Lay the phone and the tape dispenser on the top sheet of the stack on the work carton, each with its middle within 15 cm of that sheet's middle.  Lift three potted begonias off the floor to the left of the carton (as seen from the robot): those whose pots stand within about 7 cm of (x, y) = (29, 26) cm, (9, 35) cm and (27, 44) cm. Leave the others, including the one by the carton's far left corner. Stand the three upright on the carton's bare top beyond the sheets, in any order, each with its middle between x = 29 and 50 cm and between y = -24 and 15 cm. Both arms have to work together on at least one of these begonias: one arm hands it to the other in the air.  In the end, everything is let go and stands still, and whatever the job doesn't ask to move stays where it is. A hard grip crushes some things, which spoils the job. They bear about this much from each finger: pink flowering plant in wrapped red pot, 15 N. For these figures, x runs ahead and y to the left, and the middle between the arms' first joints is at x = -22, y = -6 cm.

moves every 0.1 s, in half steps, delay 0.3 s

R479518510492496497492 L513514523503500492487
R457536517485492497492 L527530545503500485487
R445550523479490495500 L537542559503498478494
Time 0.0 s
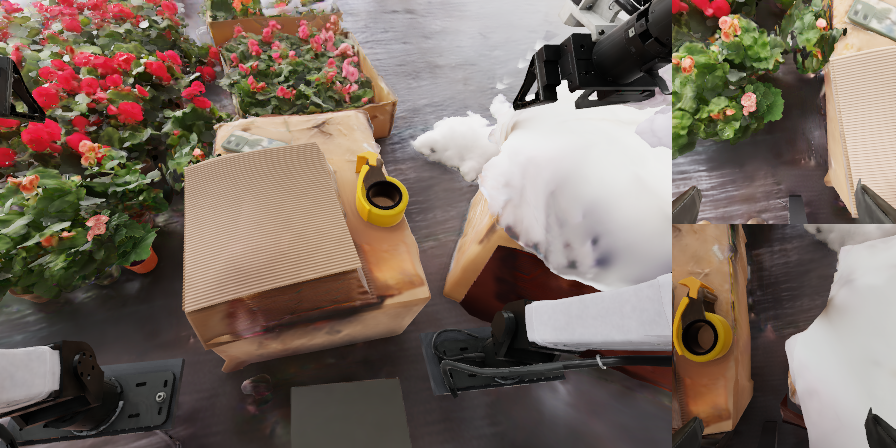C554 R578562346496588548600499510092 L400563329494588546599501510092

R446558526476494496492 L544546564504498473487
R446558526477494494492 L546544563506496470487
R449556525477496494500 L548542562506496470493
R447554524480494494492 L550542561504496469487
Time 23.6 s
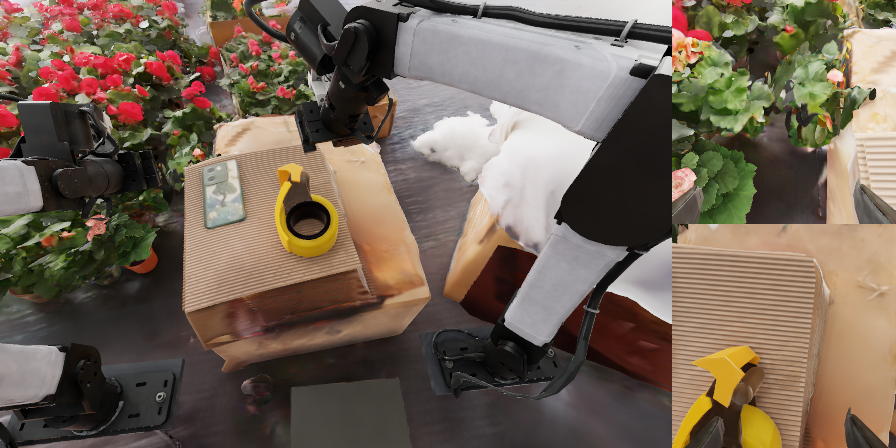C554 R499593357481589541593504536069 L403615357483566573596495527090

R523470555535500505500 L431528501496506502500
R523472555535500505505 L428524509499506502500
R522472553534500506505 L429512519503506502500
R523474547531500504500 L433504524505506503500
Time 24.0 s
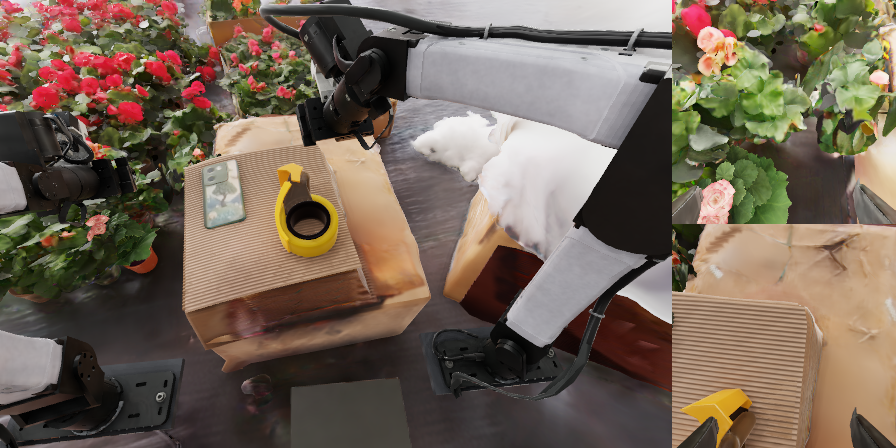C554 R498593365474579556593504537075 L389620357481567572596498528090

R525474539525502502500 L450496524508508503500
R522474535523500501500 L462498527506506502500
R519470532522500503500 L471502531504506501500
R520470531522500503500 L474502531504504501500
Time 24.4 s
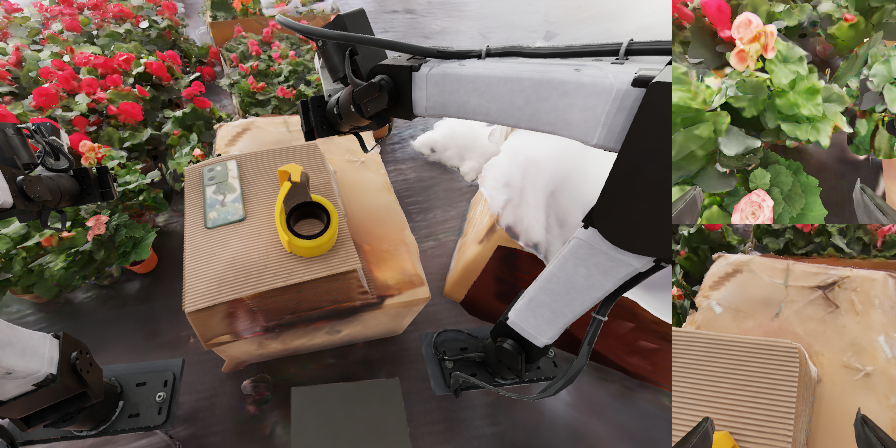C554 R498593372470568567592504538079 L378625357479567571596500528090

R519472525519500504500 L476500527506504499500
R519472522515500503500 L479498524506502499500
R518470520515500503500 L479496524
R515470520515498503500 L480496523
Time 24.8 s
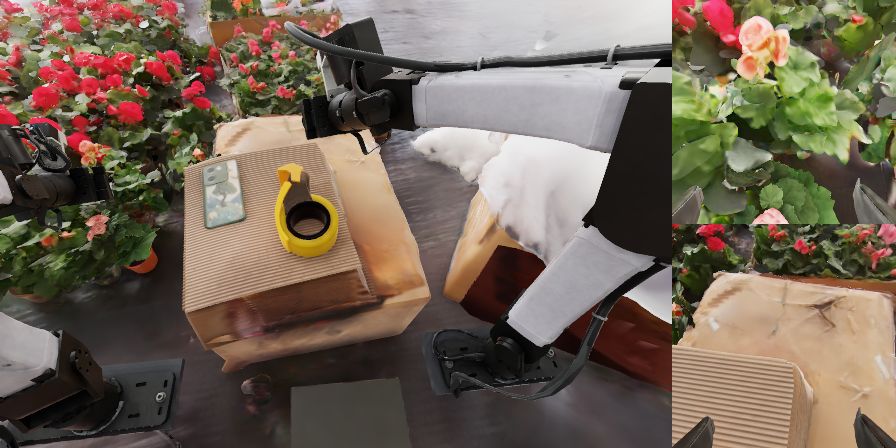C554 R498593376467561572592503540079 L374628360480567571596500527090

R514474519514498505500 L477496523
R514474519512498503500 L478496521
R514474515511500502500 L483494518
R512476511509500501500 L487492515
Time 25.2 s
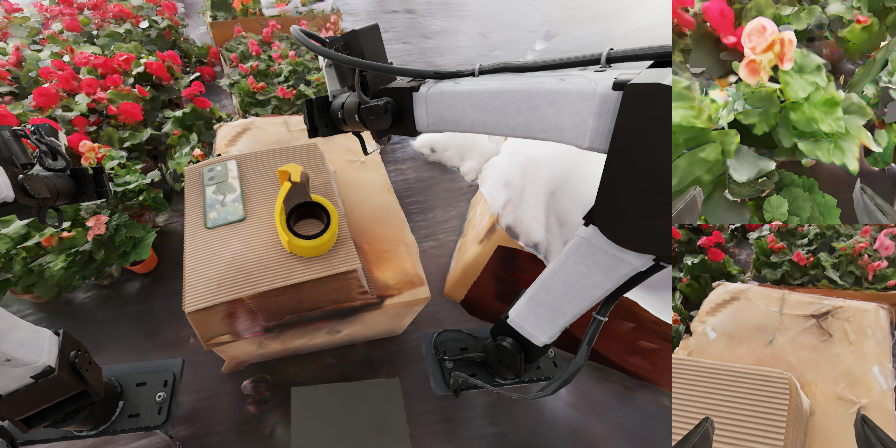C554 R499592379466557575591502540079 L372630362480567572596500527090

R513476509507500500500 L488488514
R513476509506500502500 L488488514
R513476509506500502500 L489488512
R510476507506500502500 L489488512
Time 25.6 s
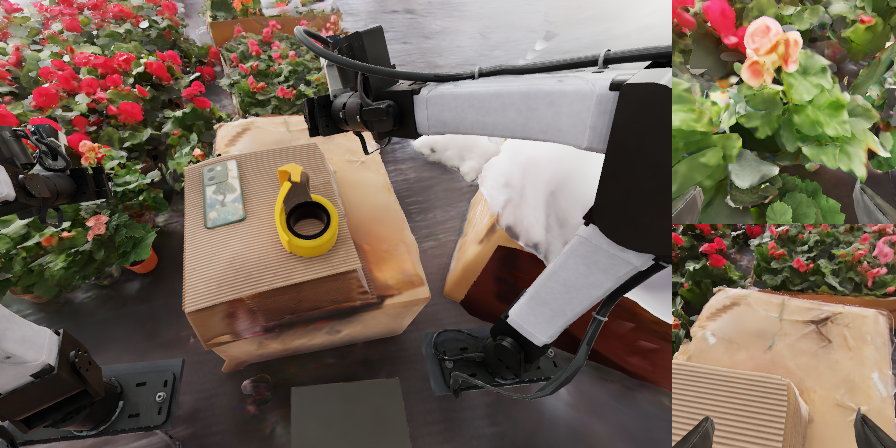C554 R499592380465555576591502541079 L371630363480567572596500527090

R505480503506500502500 L492490509
R502488501 L497496505
hold
hold
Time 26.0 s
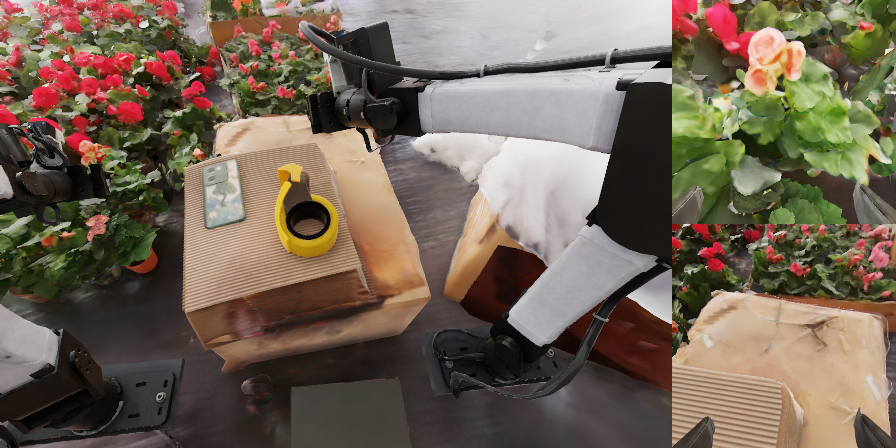C554 R500590381465554577591501541079 L370629364480566573596500526090

hold
hold
hold
hold
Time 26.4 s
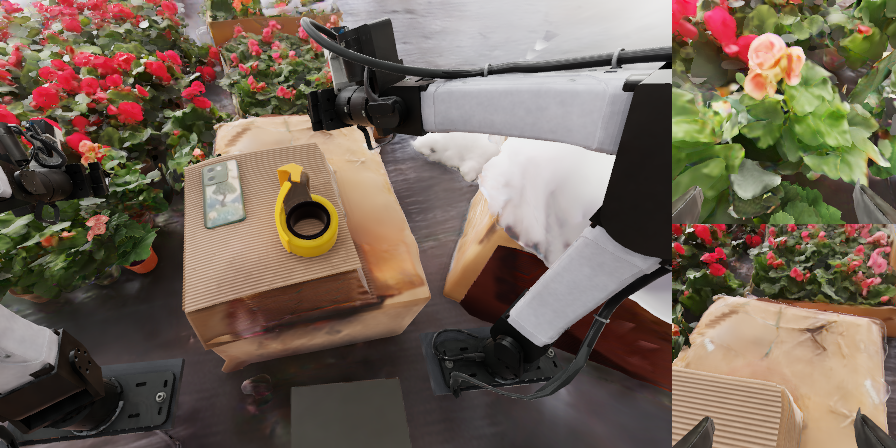C554 R500589381465553577591501541079 L370629364481565573597499526090

R496502519510494507508 L494520523
R494502537523488513508 L491538545
R496512531516486508500 L493540542
R490536525511480505500 L495544543
R480544530514472507500 L494540554
R481552524508476503500 L496534548
R479564520504470501500 L496540545
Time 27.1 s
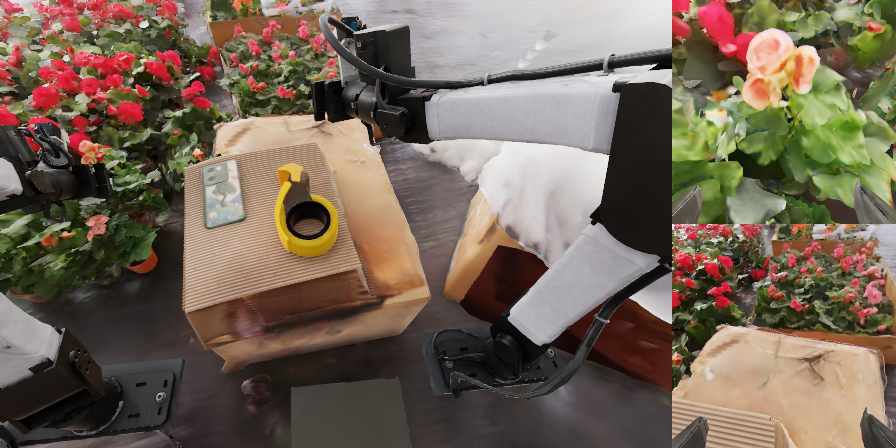C554 R501584386458537583590504543087 L367635370481566573597499525090

R472556520508464506500 L490544554
R475550515505470503500 L493534546
R474562509501464503505 L497534537
R469556510505458506505 L496530538
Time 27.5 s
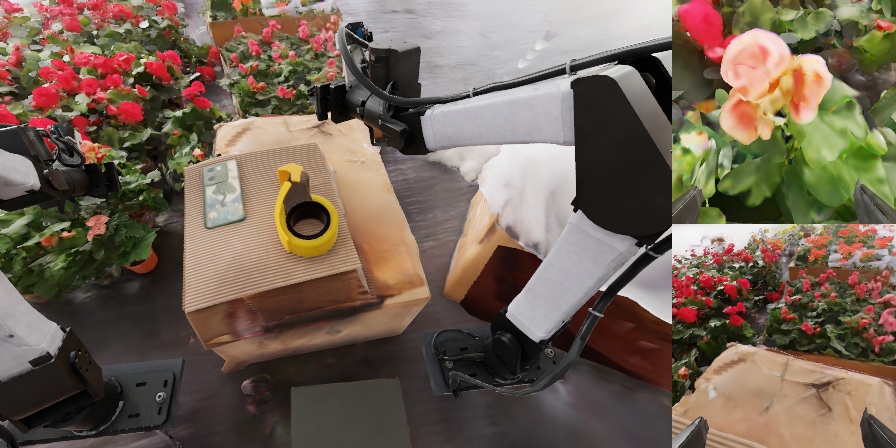C554 R500585392447524582584504553087 L365641378482565574597499524090

R468558512506452509500 L499520530
R467566509503448507500 L503514514
R461554505503444509500 L505506503
R459536506508442513500 L504502505
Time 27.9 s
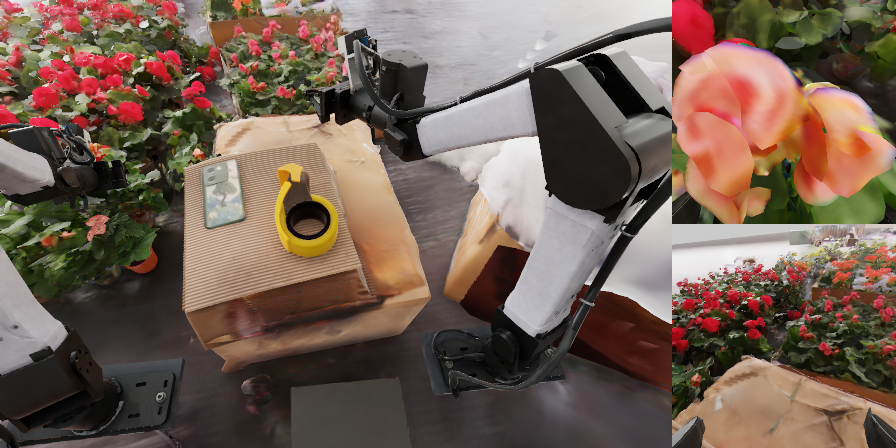C554 R499588396434514574575504566091 L364647385482565574597499524090

R461528505508440513500 L503504502502496501495
R463534501507440512500 L503504502500496500495
R465536498505444511500 L504506501498496499492
R469536496503450509500 L504506498498496499492
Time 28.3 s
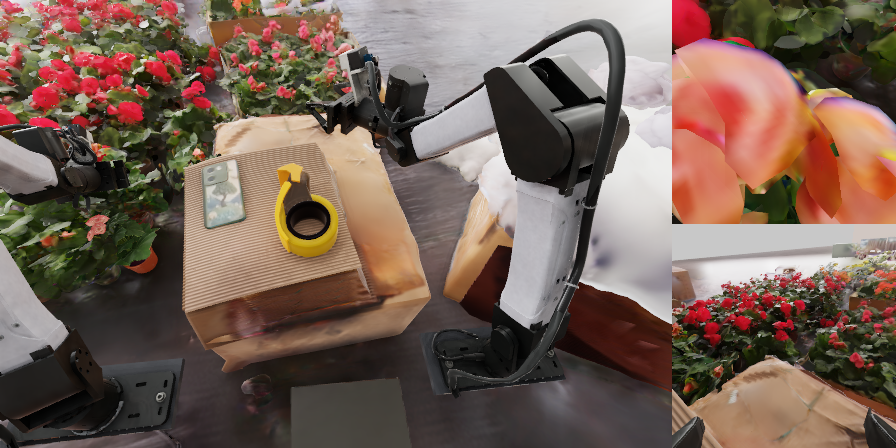C554 R495595399416504554554503584091 L364647386482565574597500524089

R475536495499456509500 L502506497498498499492
R478534497497460508500 L499506494497498501492
R481534499495464507500 L499506494497500501492
R484536501495466507500 L498506496497500501492
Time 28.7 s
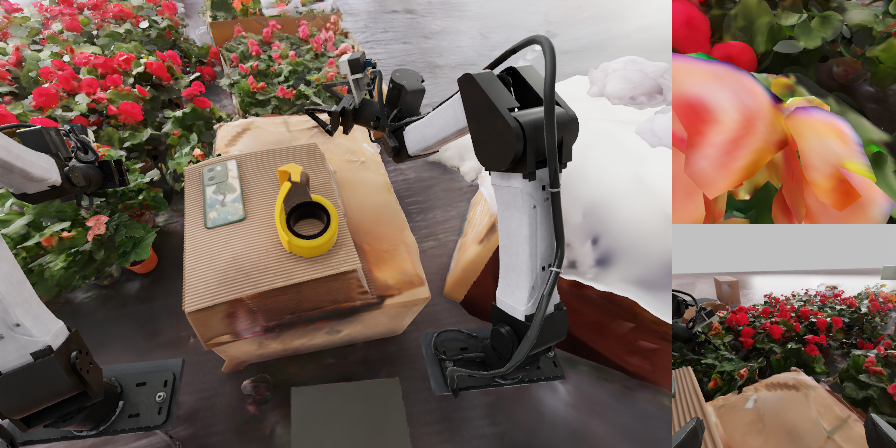C554 R492597400406497535535499594091 L364647387481564574597499525079

R486536503495470504500 L501504496500500500492
R490536500490478500500 L499504497500500500492
R493530500490488500500 L501504498500500500492
R494524501493492500500 L501502498500500500492
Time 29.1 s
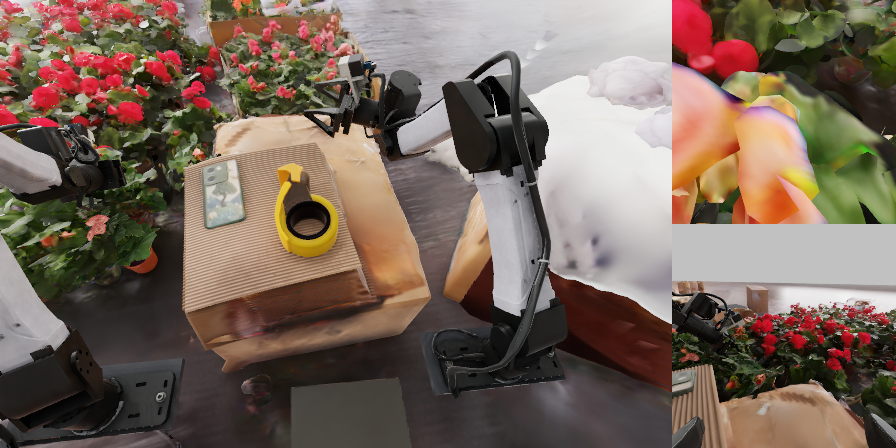C554 R490599400402490516517496598091 L364648386480565574597500526067

R494524505493496500500 L501502498500500500492
R495526507491498499500 L501502498500500500492
R494528508491498499500 L501502498500500500495
R495524507493498500500 L502502497500500500506
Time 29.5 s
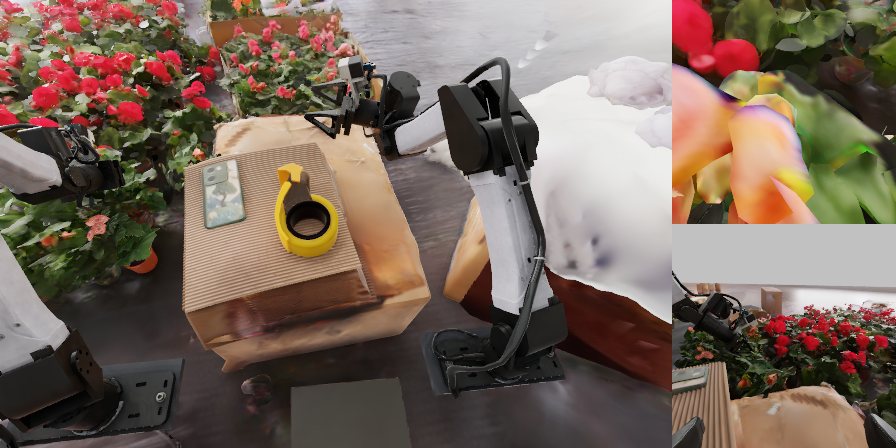C554 R490599399401490512512496599091 L364648386480565574596500526063

R498516503 L502502497
R497506501 L502502497
L502504497
R498496499 L502502497
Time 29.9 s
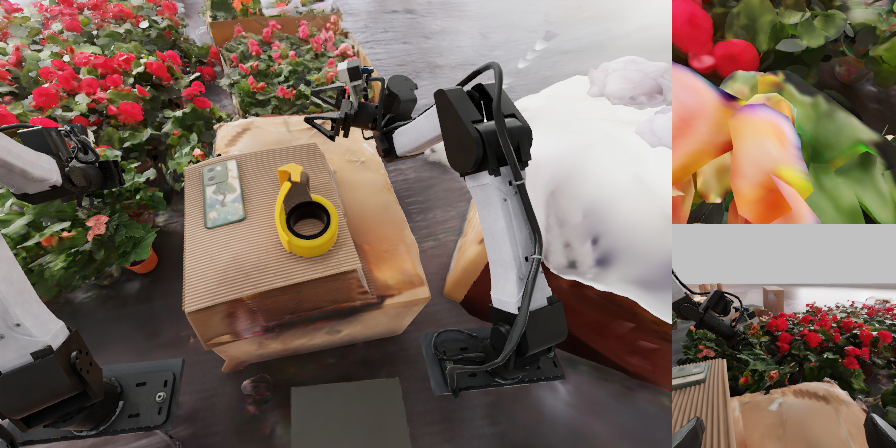C554 R489602400401491511512499599091 L364648386480565574596500526063

R498496499 L502502497
L501502498
hold
hold
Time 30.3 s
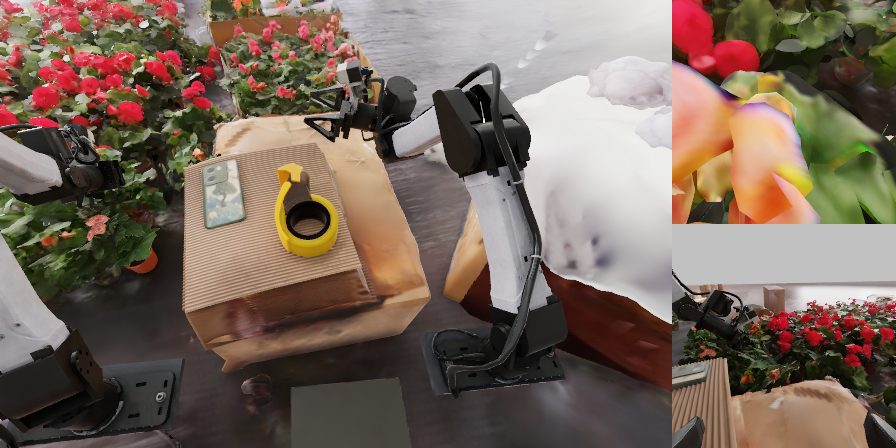C554 R489603400401491511511500599091 L364648386480564574596500526063

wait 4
L501472498
L501442498498502499500
L501396498500510500500
L499354509508518503500
L494356527517518507500
L484366545528514512500
L483344549528518512500
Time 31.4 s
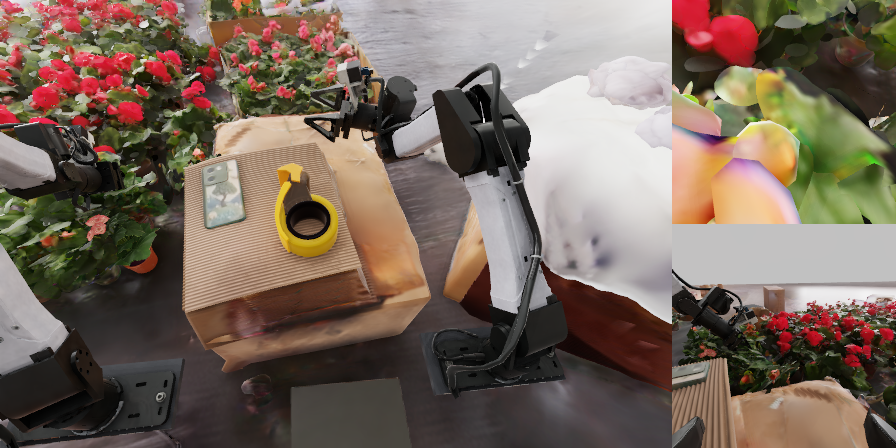C554 R489603400401491511511500599091 L366647381483573566597498526063

L487364540523516509500
L490324544528522509500
L484336548529518510500
L487358544529514510500
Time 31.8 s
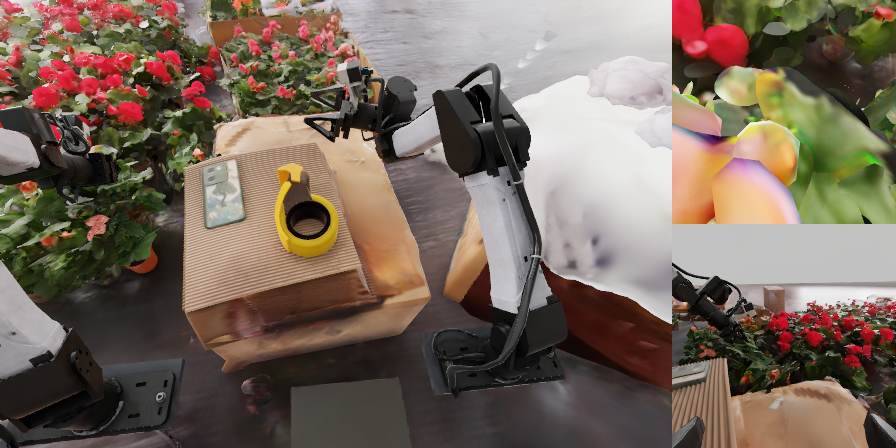C554 R489603400401491511511500599091 L368640381488575566598497521063

L505346549529518510500
L527328545523526509500
L522332546526524508500
L508344552534518514500
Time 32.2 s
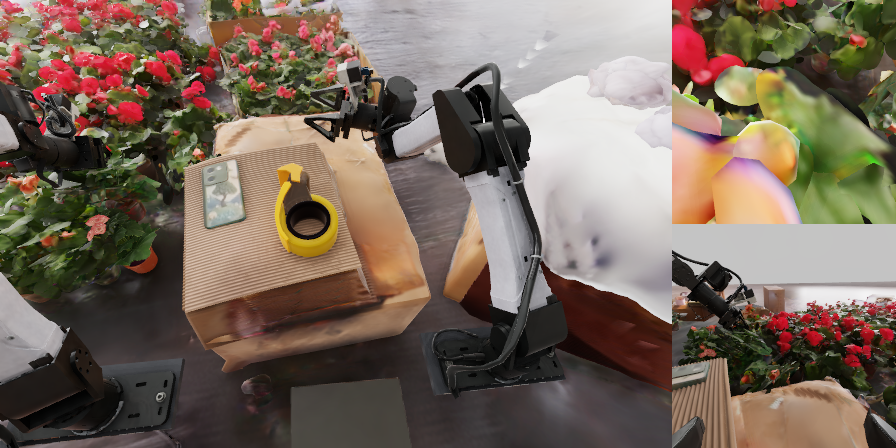C554 R489603400401491511511500599091 L367630383492573568599497515063

L533342554531522511500
L560338553524528507500
L553346553526524508500
L529356549532518510500
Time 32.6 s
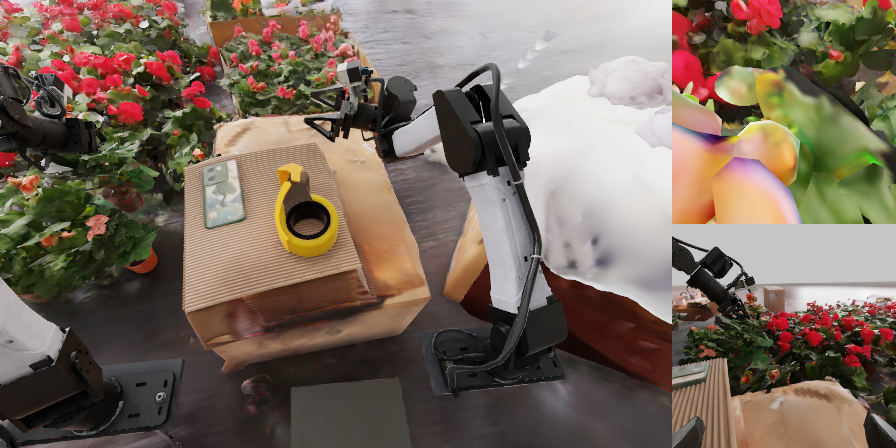C554 R489603400401491511511500599091 L370620384496573568600497509063

L539352546529520508500
L565342550525524505500
L555350550527522506500
L573344557530526506500
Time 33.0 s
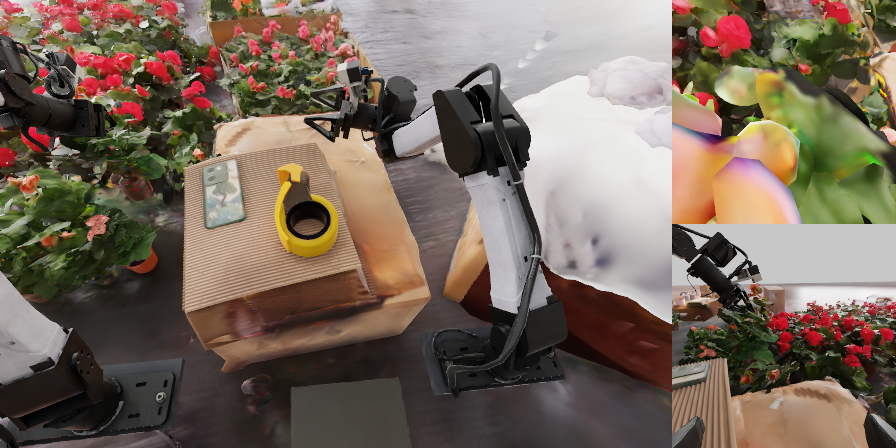C554 R489603400401491511511500599091 L377612388502573568600496501063

L549372538525520505500
L560362543525522505500
L571368541524524504500
L583368545525526502500
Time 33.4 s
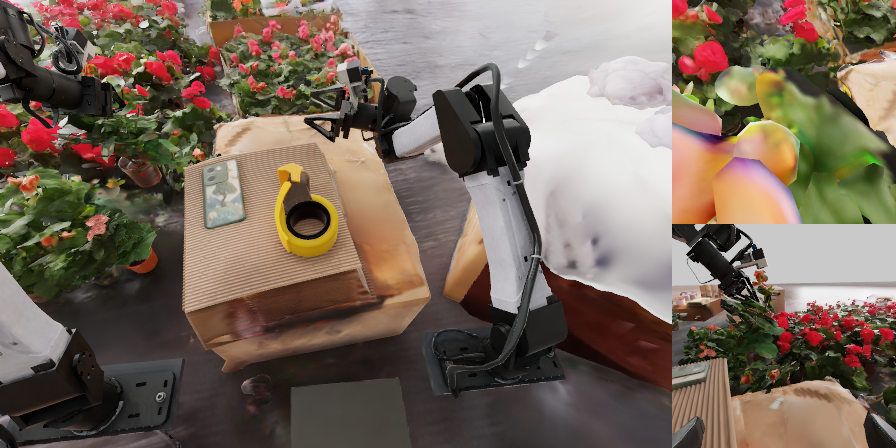C554 R489603400401491511511500599091 L386602393508573568600496492063

L580386542523526501500
L580406535517524500500
L582416532516524499500
L583418530517524500500
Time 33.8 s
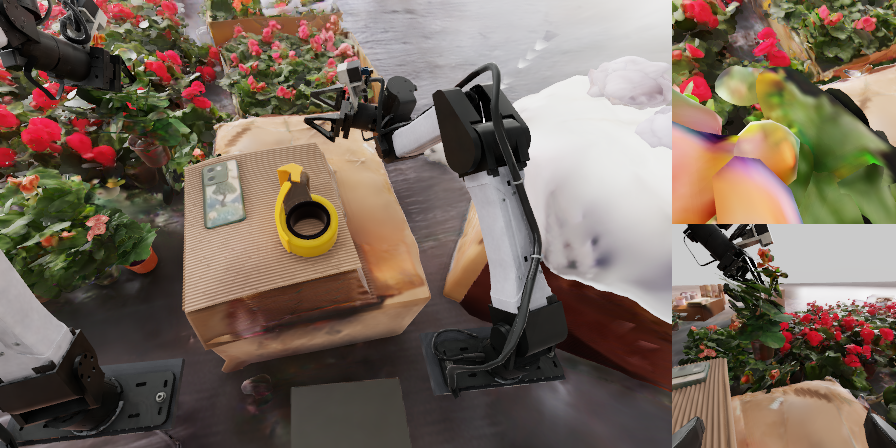C554 R489603400401491511511500599091 L398589398514570570598498482063

L587418528519524501500
L590420525518524498500
L587426521518524498500
L591434519518524498500
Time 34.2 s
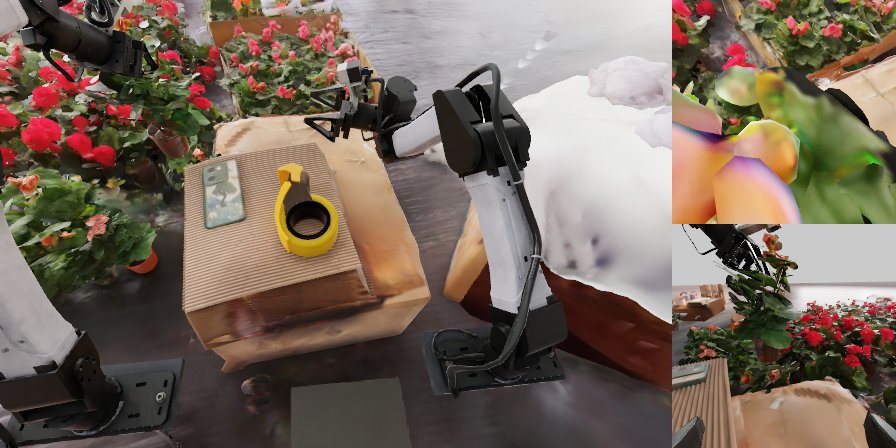C554 R489603400401491511511500599091 L409585401520571568597498474063

L594440515516524499500
L590442513516522499500
L591444512517522497500
L591448509517522497500
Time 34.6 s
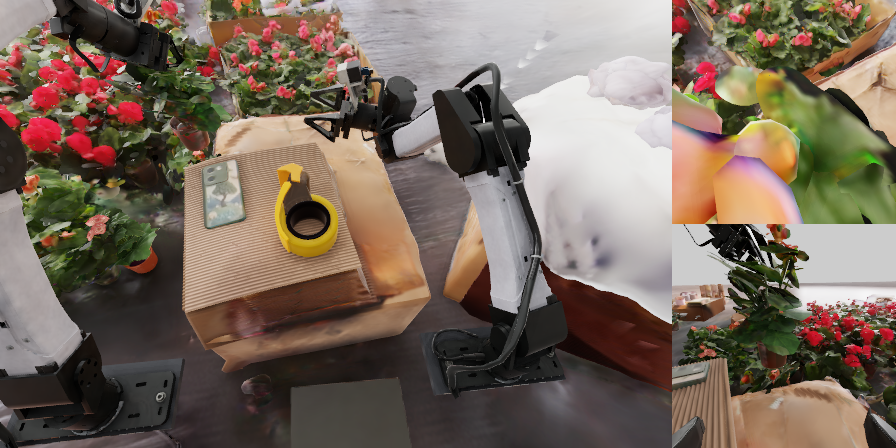C554 R489603400401491511511500599091 L422583403526570566594498465063

L587448511517520497500
L590448510517520497500
L591448512518520495500
L587448511518518495500
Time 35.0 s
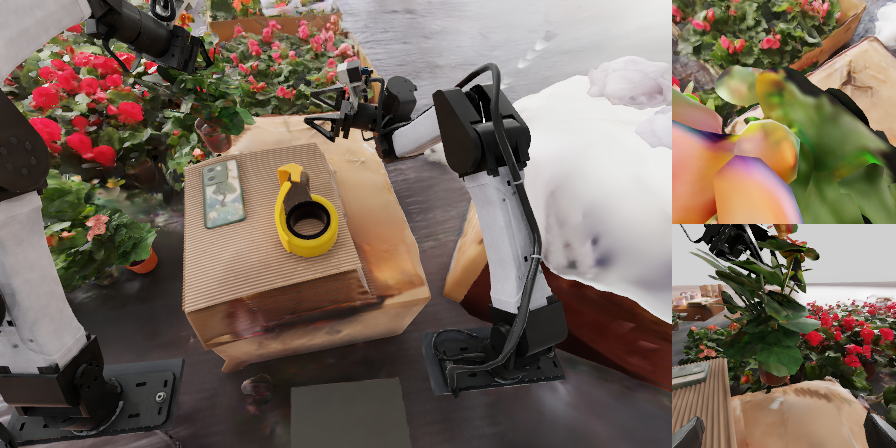C554 R489603400401491511511500599091 L437584403533570563590498456063

L577446511518514495500
L566444513516510494500
L553442514516508494500
L544442513516506494500
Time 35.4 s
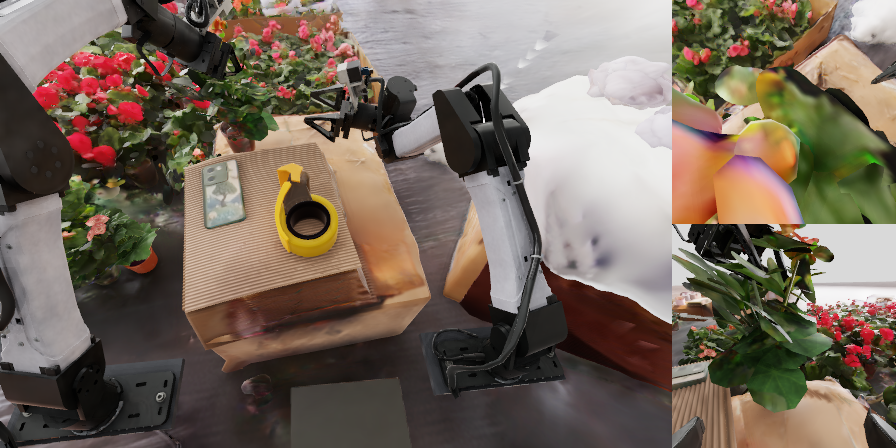C554 R489603400401491511511500599091 L451585403539571559585498447063

L529444510515504493500
L527444511513502495500
L527444511515500493500
L528444509515500493500
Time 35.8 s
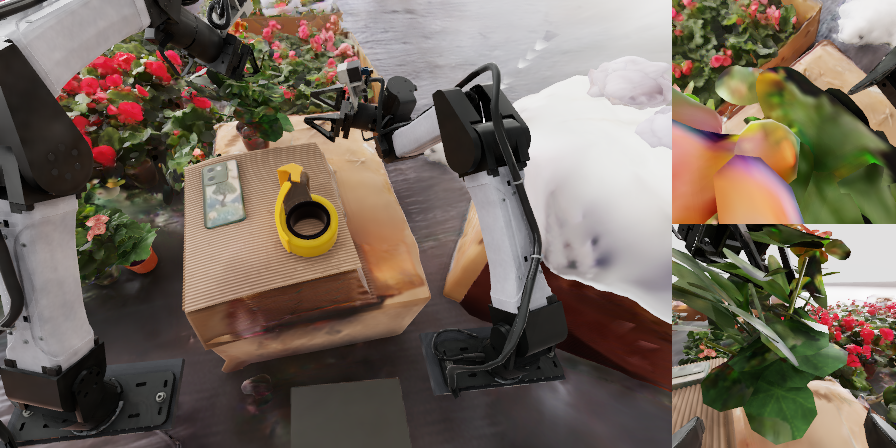C554 R489603400401491511511500599091 L458585404541570558583498444063

L529444510515502493500
L527446511515502493500
L525444512515502493500
L524444511515502493500
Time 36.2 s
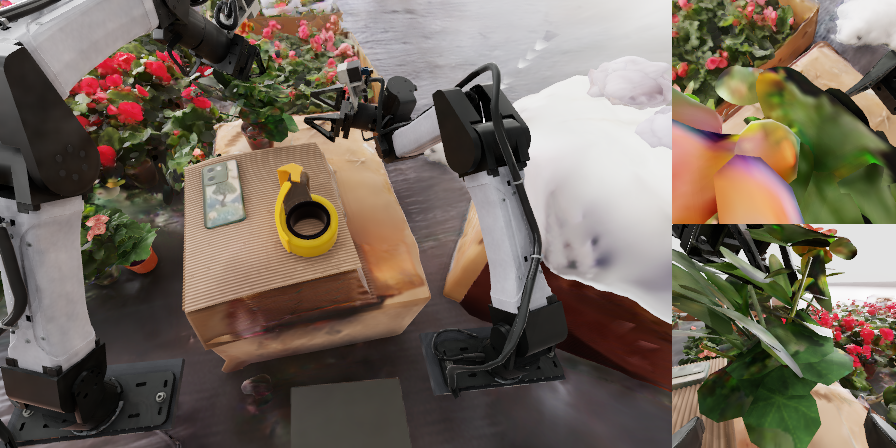C554 R489603400401491511511500599091 L461585404541570558583499444063

L519442511515502493500
L513442509515500493500
L510442510515500493500
L509442508515500493500
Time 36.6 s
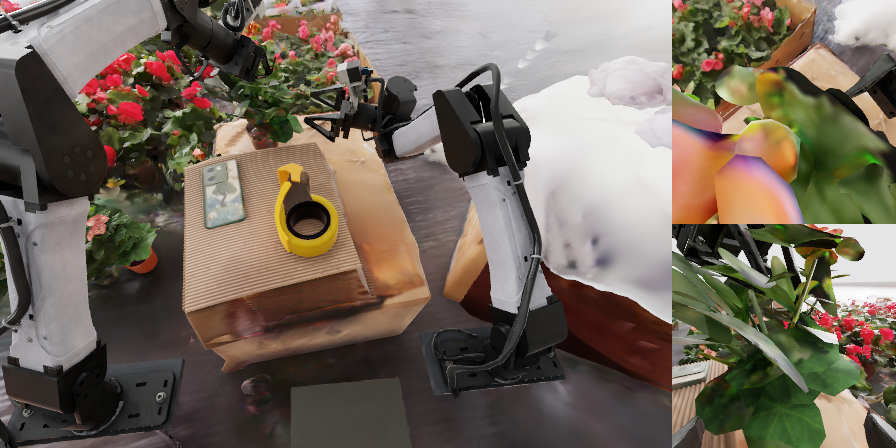C554 R489603400401491511511500599091 L464586404541570558582499443063

L512442508515502493500
L510448507513502495500
L508460503511502495500
L506476499505502496500
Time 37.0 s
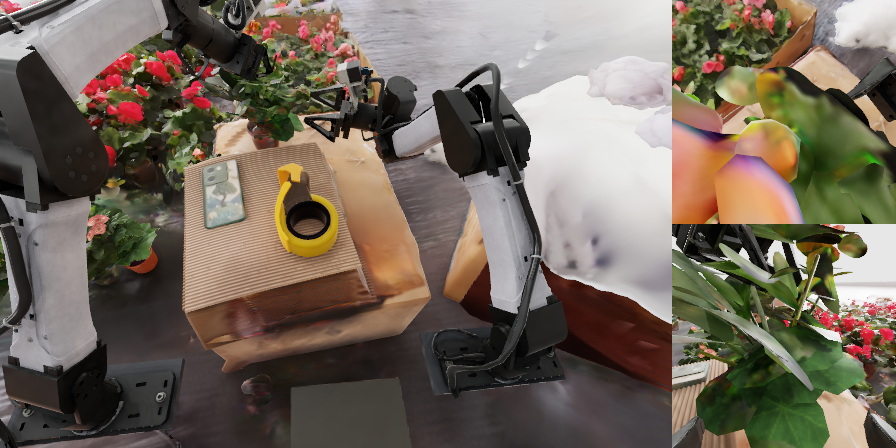C554 R489603400401491511511500599091 L464584405541569559583499444063

L503484495
L503484495
L502486497
L501488496
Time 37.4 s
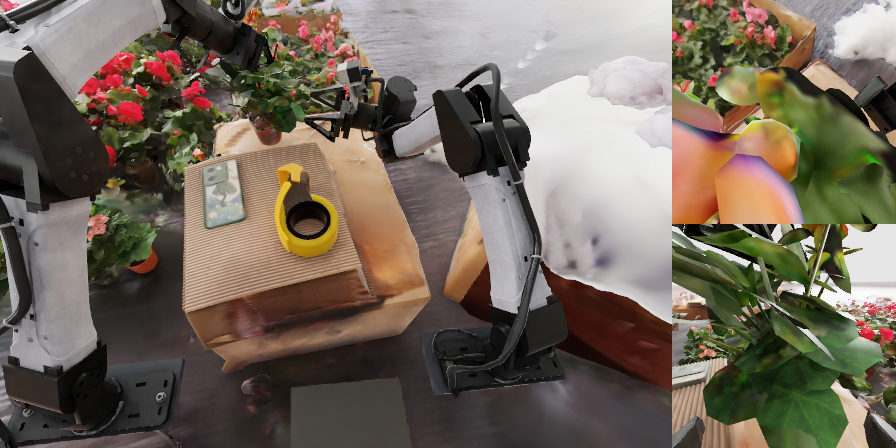C554 R489603400401491511511500599091 L465581406542566562583500444063

L501492496
L501496496
L498496496
L498496496
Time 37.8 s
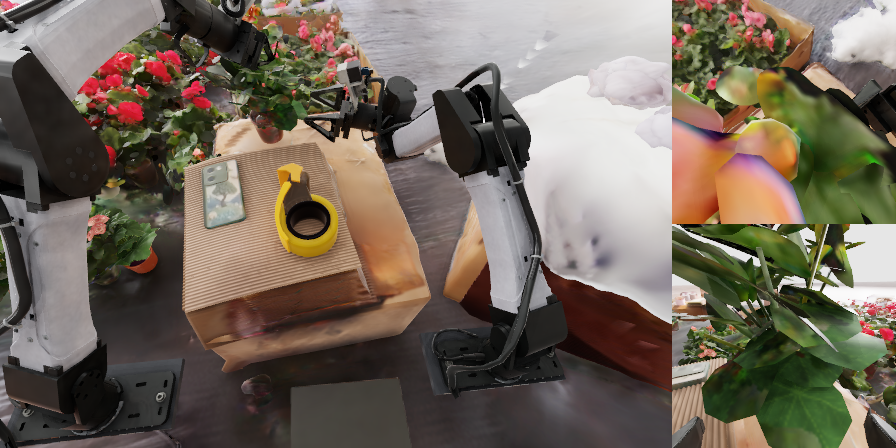C554 R489603400401491511511500599091 L466579406543565562582500443063

L498496496
L499496497
L499496497
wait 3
L498504499
L500506500
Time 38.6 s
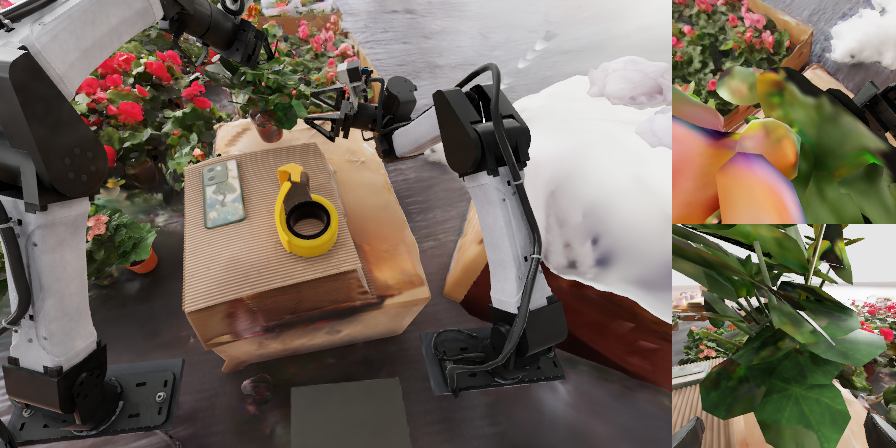C554 R489603400401491511511500599091 L465578406543565563582500443063

L500506500
R471498504 L500504500
R441494508 L500506500
R424490511 L500506500
R414498509 L500504500
R424516511 L500504500
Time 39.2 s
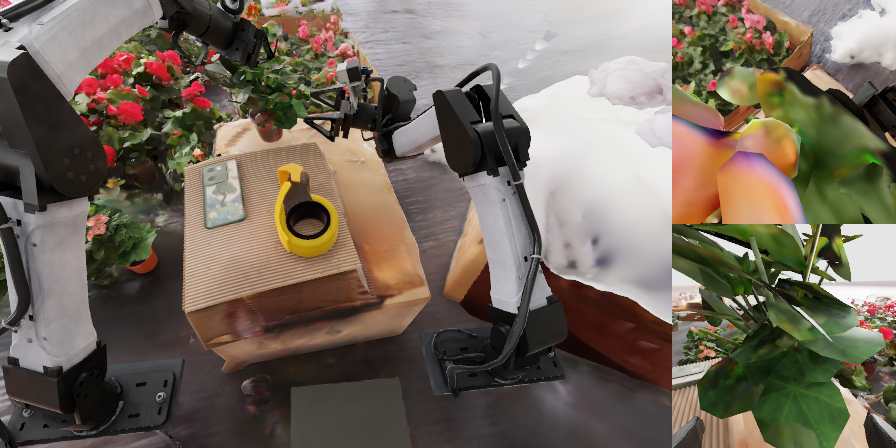C554 R488602401401491512512501599091 L465578406543565563582500443063

R437532515 L500504500
R449534514497504498500 L500504500
R462532513 L500504500
R466530511 L500504500
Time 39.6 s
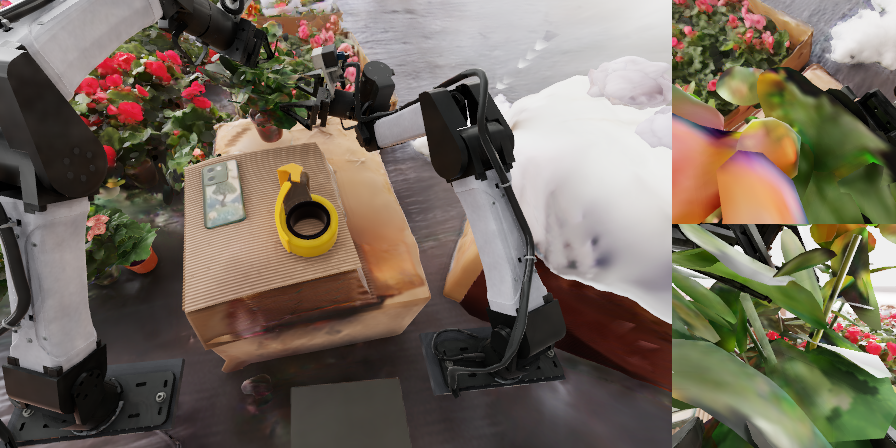C554 R475596401401489510510499599091 L465578406543565563582500443063

R472532510 L500504500
R471534507 L500504500
R472534505 L500504500
R472534505
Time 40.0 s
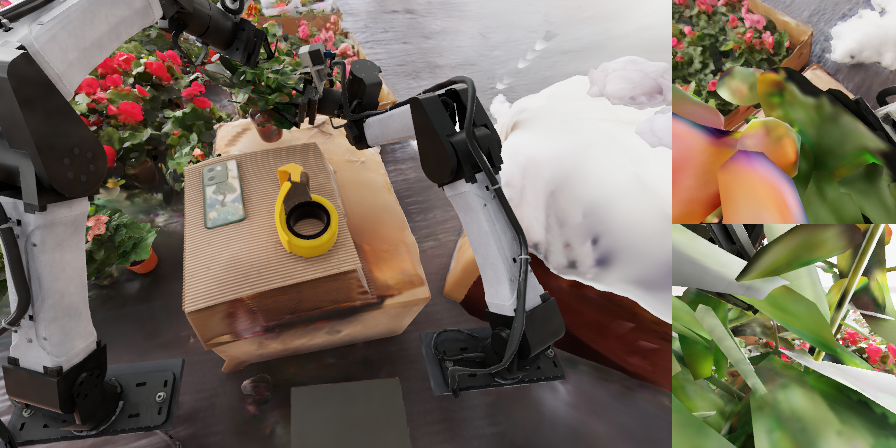C554 R470596403401489512512499599091 L465578406543565563582500443063

R472534505
R472534505
R479536503
R484538501
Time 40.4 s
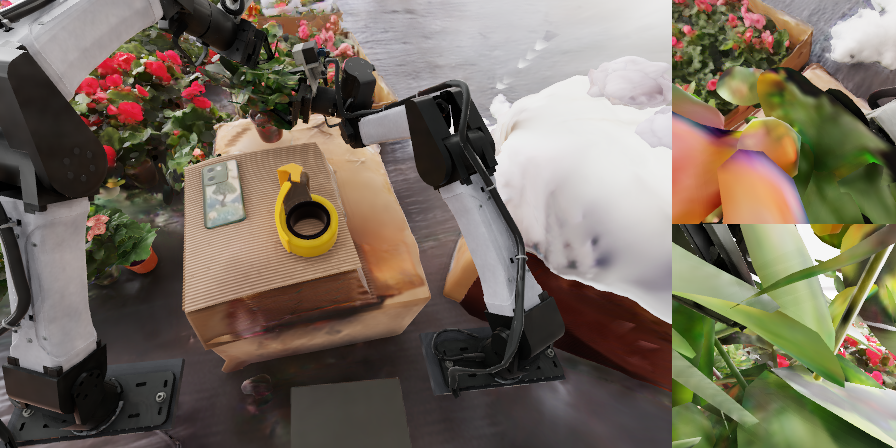C554 R467596403401489512512499599091 L466579405543565562582500443063

R489538502496500495495
R489538502496500495495
R489536502498500496491
R490532500497498498491
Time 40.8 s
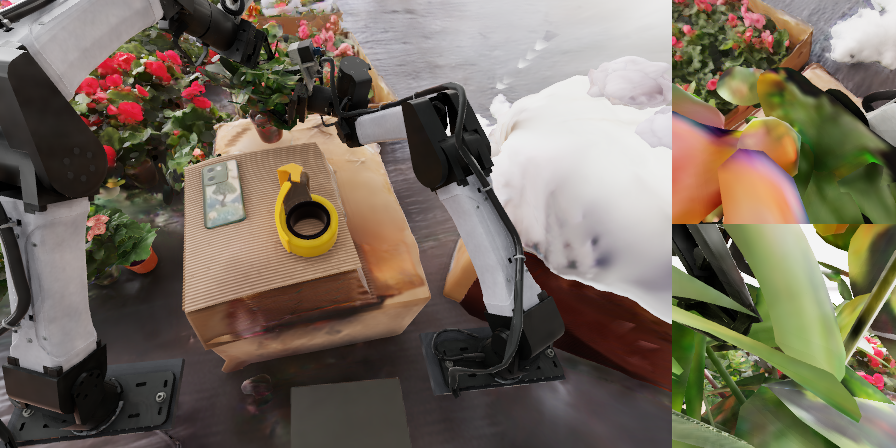C554 R465595404401489512512499599090 L466579405543565562582500443063

R490530500497498498491
R496522499497498498491
R498508499498500499491
R500498500502500501491
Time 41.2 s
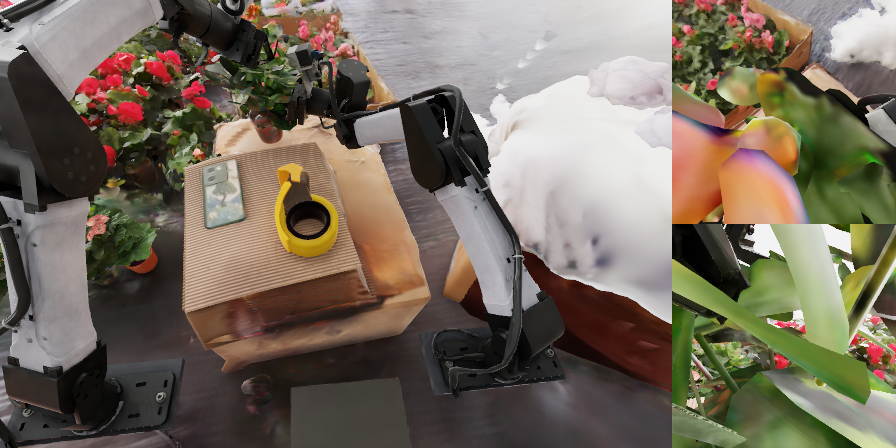C554 R464598404401490512512499599078 L466579405543565562582500443063

R500496500502500501491
R500496500502500501491
R500496500502500501491
R500498500500500500491
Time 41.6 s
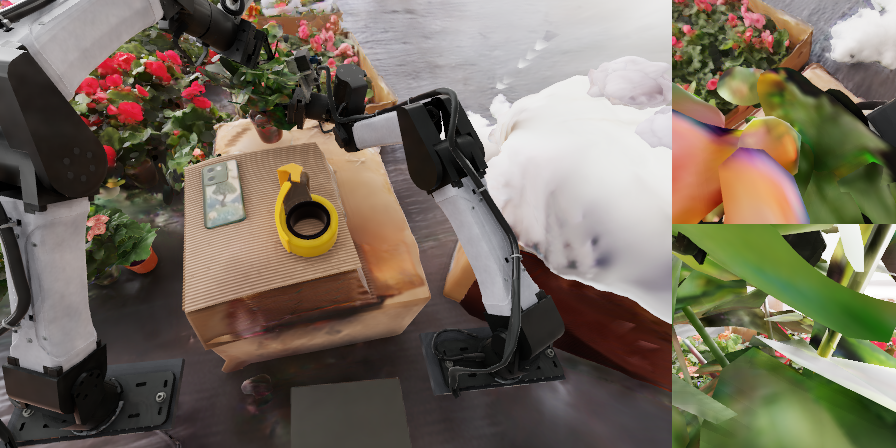C554 R464601404401491512512501599064 L466579405543565562582500443063

R500498500500500500491
R500498500500500500491
R500498500500500500491
R502498501500500500491
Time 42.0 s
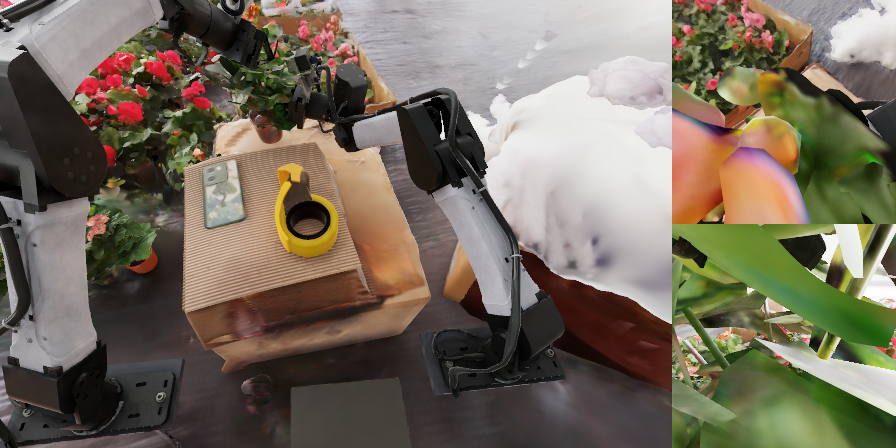C554 R464600404401491512512501599051 L466579405543565562582500443063

R502498501500500500491
R502498501500500500491
R502498501500500500495
R502498501500500500495
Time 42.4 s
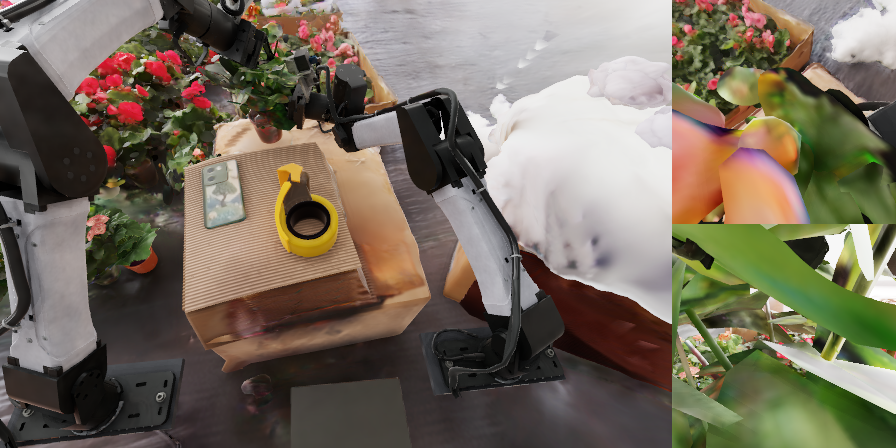C554 R464600404401491512512501599042 L465579406543565563582500443063

R502498501500500500495
R502498501500500500506
hold
hold
